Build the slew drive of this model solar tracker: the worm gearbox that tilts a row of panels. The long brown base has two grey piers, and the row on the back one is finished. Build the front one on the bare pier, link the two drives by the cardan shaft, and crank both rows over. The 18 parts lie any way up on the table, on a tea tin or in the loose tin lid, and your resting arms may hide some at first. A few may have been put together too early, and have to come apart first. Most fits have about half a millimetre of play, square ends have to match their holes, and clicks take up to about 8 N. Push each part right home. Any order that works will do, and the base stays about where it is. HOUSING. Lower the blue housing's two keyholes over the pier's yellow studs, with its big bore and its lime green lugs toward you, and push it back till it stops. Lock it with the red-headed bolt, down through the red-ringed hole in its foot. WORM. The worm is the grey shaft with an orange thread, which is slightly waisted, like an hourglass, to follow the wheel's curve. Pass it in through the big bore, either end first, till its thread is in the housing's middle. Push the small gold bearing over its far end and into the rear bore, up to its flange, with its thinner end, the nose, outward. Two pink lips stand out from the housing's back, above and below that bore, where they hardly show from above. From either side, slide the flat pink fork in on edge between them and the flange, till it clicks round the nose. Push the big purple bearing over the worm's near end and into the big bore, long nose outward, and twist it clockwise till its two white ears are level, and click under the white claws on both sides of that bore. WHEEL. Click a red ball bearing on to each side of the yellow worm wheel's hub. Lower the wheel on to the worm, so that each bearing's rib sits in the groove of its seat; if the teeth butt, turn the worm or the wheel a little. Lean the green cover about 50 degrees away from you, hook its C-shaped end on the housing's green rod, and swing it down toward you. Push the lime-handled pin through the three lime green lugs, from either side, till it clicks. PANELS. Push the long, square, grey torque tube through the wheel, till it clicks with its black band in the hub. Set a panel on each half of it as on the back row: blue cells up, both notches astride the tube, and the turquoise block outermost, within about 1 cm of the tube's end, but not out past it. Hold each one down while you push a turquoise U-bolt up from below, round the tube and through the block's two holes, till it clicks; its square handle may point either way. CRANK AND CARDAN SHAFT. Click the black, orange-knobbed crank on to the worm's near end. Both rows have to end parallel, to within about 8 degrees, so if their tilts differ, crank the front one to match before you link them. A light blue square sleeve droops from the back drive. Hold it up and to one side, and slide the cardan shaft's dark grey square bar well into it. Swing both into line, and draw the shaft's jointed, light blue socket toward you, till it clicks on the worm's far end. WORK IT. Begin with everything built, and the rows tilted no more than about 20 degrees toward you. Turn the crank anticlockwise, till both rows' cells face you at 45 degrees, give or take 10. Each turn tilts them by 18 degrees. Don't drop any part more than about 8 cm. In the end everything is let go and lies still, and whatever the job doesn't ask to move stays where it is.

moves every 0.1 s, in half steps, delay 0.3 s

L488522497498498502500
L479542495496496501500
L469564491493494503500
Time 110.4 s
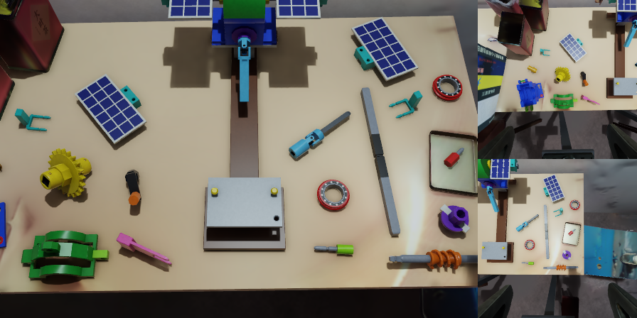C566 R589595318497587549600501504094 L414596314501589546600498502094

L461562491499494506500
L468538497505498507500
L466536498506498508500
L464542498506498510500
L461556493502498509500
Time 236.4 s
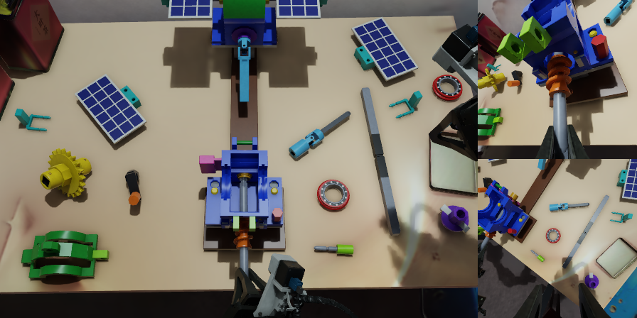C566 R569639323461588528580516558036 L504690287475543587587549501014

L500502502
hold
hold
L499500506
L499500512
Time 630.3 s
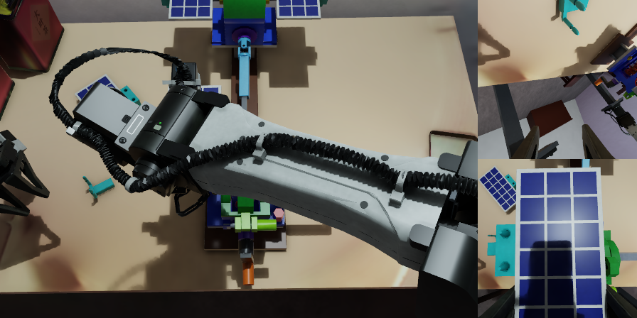C566 R484646314499589545600500502078 L422677310562573471575455548044

R454514496515508505490
R452518495515508505490
R460524503515508505490
R464526512517510508490
R473530520516510510490
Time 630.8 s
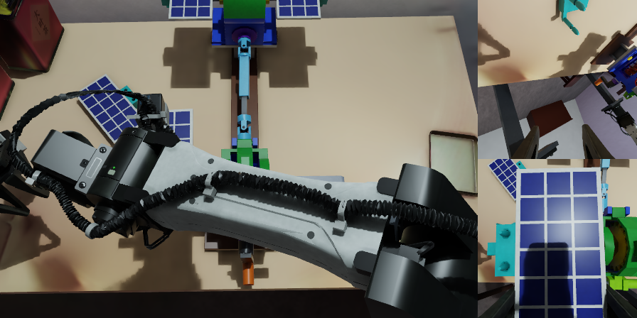C566 R476652307499589545600499505078 L422677310562573471575455548044

R478536526516512510490
R486544526515510507490
R488542524515510507490
R486534524515510507490
R484526525515510507490
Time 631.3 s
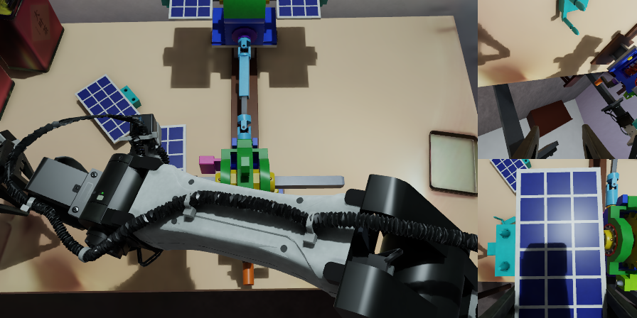C566 R474658305499589546600498506078 L422677310562573471575455548044

R484520527514510509490
R488522524515510507490
R490520524513510507490
R490518524513510507490
R490518526513510507490
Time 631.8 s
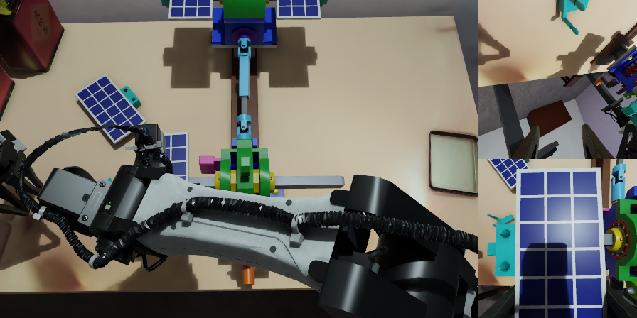C566 R474664305499589546600498506078 L422677310562573471575455548044

R492518525513510505490
R492514525513510505490
R490510524513510505490
R490508526513510505490
R490508526513510505490
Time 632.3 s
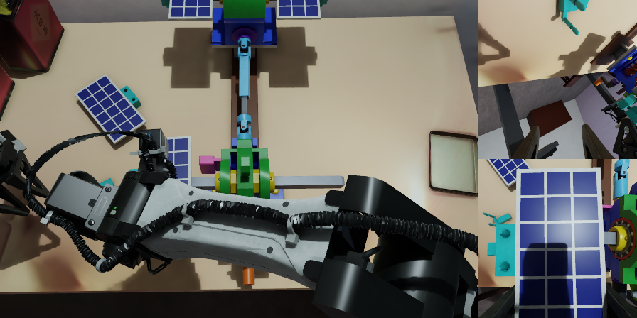C566 R475666304499589546600498506078 L422678310562573471575455548044

R492508525513510505490
R491506521511508505490
R492498517509506504490
R495496511505504503490
R497494505
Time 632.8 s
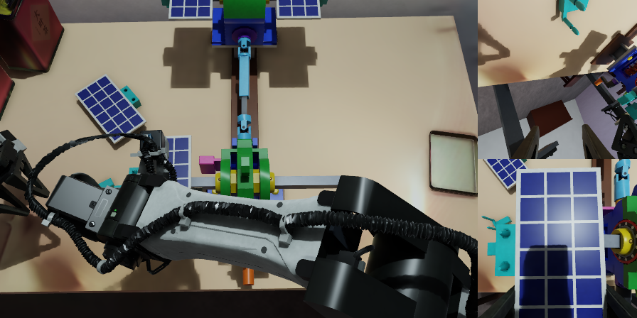C566 R474668306499587548600499504078 L422678310562573471575455548044

R496494501
R496496499
R498496500
R498496500
R498496500
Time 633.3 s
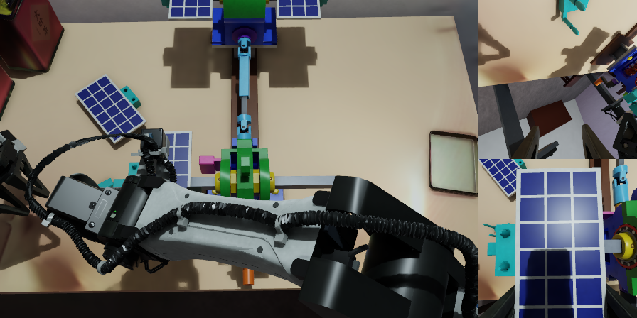C566 R474668307499586551600500502078 L422678310562573471575455548044

R498496500
R498496500
R496496499
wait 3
R502504498
R502502498
R504502499498500498490
R507502497497500493490
R509506498498500491490
R511510498496500489490
R515514497498500489490
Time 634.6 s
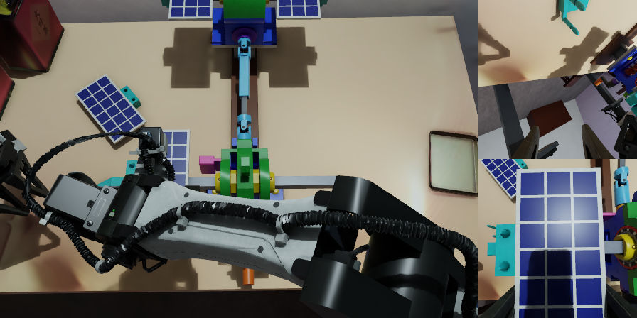C566 R473667308498586552600501502078 L422678310562573471575455548044

R513516497498500491490
R513512499499500494490
R511512498
R511512498
R511512498
